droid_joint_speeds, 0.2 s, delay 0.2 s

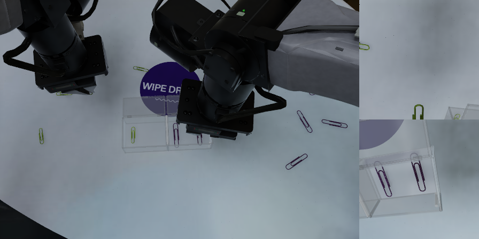R joints 48 105 84 -65 -5 59, 220 -32 90, -3 11 -99, -18 -98 -10, 24. L joints -25 104 81 -65 3 -36, 308 162 81, 0 -4 -100, 18 -98 4, 7. Camera 55 18 567, 36 -2 -93, -4 -100 0

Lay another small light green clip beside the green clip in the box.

[-0.12, -0.28, -0.30, -0.08, 0.13, 0.35, 0.74, -0.29, -0.12, -0.17, 0.19, 0.17, -0.21, 0.97]
